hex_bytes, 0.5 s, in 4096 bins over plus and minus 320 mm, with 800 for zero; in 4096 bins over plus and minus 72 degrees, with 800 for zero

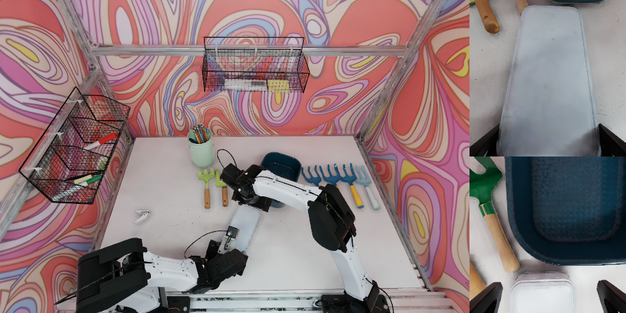R 74 826 472, 18 93 33, 91 -3 -41, 96. L -13 871 300, 29 68 67, 91 2 -41, 92. Camera 899, 0 77 64, 100 0 0

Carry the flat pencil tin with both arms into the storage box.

76180F89B7F47FC7F90007D07FA7C9800800800775
